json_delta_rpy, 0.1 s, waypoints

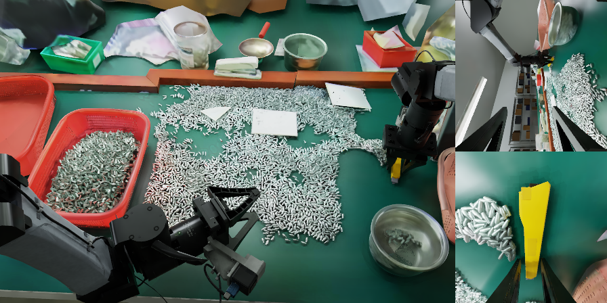R 435 -340 14, -2 0 -100, -22 -98 0, 31. L 224 -17 155, 55 -84 -1, 0 0 -100, 69. Camera -116 -3 687, 65 4 -76, 5 -100 -1

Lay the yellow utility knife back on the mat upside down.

{"right": {"position": {"x": 0.6, "y": 0.3, "z": 32.5}, "rotation": {"roll": 0.1, "pitch": 0.0, "yaw": 0.2}, "grip": 0.35}, "left": {"position": {"x": 0.3, "y": 0.1, "z": 0.1}, "rotation": {"roll": 0.7, "pitch": -0.2, "yaw": 0.2}, "grip": 0.76}}
